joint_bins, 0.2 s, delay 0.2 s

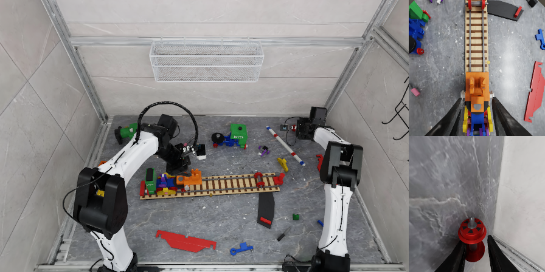R joints -11 148 116 -12 -6 -96, 651 -419 29, 73 -4 -69, 69 -3 73, 33. L joints -17 102 83 -60 28 66, 334 118 153, 3 -50 -86, -100 -6 0, 46. Camera -120 65 888, 64 -1 -77, 0 -100 1

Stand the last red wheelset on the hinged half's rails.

128 127 126 130 128 128 91 128 128 128 128 128 128 125
